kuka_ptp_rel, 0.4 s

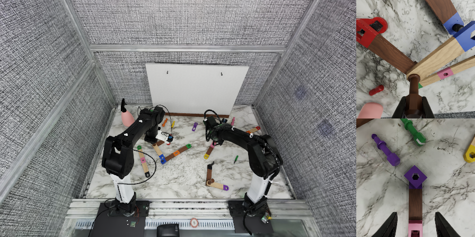R joints 26 108 72 -37 27 55, 397 -199 64, 44 -29 -85, -55 -83 0, 50. L joints -19 107 90 -74 -6 82, 333 208 119, 3 11 -99, -98 21 -1, 20. Camera -124 59 886, 64 0 -77, 0 -100 0

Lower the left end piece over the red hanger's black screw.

R: GRIP(50.3)
L: PTP_REL {A1 0.03, A2 -0.02, A3 -1.22, A4 1.19, A5 -0.01, A6 0.01}
L: GRIP(0.0)
